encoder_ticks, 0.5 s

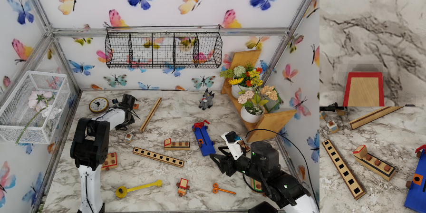R joints 21 35 34 -29 -15 0, 214 -159 202, 65 58 -50, 60 -79 -14, 53. L joints -12 121 83 -29 -19 -38, 480 263 35, 45 25 -86, 49 -87 0, 55. Camera -120 62 867, 65 0 -76, -1 -100 0
2282,2444,2430,1718,1872,2052,53,1908,3426,2998,1721,1833,1618,55

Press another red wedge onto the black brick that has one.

2285,2441,2426,1726,1881,2057,54,1927,3453,3018,1731,1845,1639,54
